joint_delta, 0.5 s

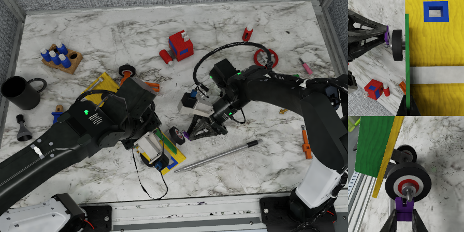R joints 29 108 63 -45 -58 -58, 209 -27 77, -41 74 -53, 87 16 -46, 20. L joints -46 74 58 -47 1 104, 211 79 153, 29 -35 -89, -42 79 -45, 4. Camera -24 27 790, 38 -1 -93, -5 -100 -1

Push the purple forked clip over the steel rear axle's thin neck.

R513492531509468502480 L497499494511512499496
